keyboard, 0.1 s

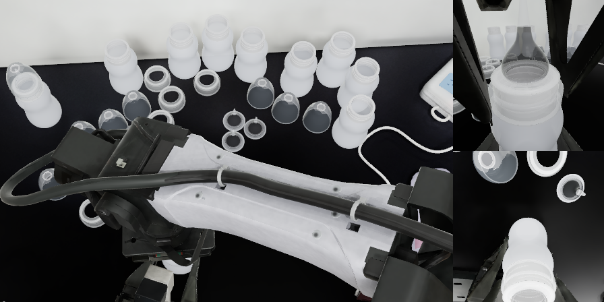R -64 645 154, 2 100 -2, 100 -2 9, 43. L -67 700 151, 31 6 95, 95 2 -31, 48. Camera 745, 0 92 40, 100 0 0

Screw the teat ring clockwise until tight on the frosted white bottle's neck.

R> e6 x10 L> x12
